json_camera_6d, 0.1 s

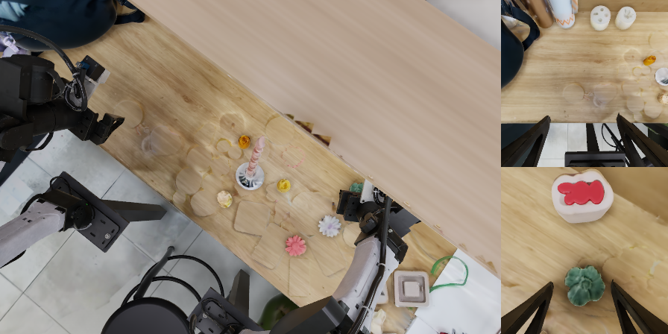R 276 73 845, 5 -35 94, 99 12 -1, 78. L -315 -126 699, 31 -28 91, 79 60 -9, 91. Camera 868, 0 -14 -99
{"right": {"position": [0.276, 0.073, 0.845], "rotation": [0.106, -0.929, -0.354, 0.993, 0.117, -0.009], "gripper": 0.078}, "left": {"position": [-0.315, -0.126, 0.699], "rotation": [0.523, -0.749, -0.407, 0.794, 0.602, -0.087], "gripper": 0.091}}

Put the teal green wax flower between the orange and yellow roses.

{"right": {"position": [0.279, 0.069, 0.849], "rotation": [0.109, -0.925, -0.364, 0.992, 0.124, -0.018], "gripper": 0.078}, "left": {"position": [-0.315, -0.126, 0.699], "rotation": [0.524, -0.748, -0.407, 0.793, 0.603, -0.087], "gripper": 0.092}}
